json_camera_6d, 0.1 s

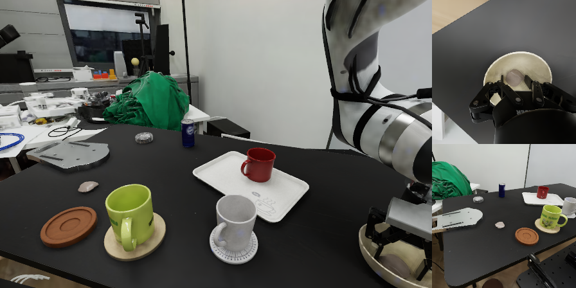R 350 232 408, -2 90 43, -77 -29 57, 62. Camera 392, 3 -90 -43
{"arm": {"position": [0.350, 0.232, 0.408], "rotation": [-0.635, 0.319, -0.704, -0.773, -0.288, 0.566], "gripper": 0.062}}

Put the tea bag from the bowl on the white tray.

{"arm": {"position": [0.347, 0.233, 0.407], "rotation": [-0.634, 0.312, -0.707, -0.773, -0.289, 0.566], "gripper": 0.022}}
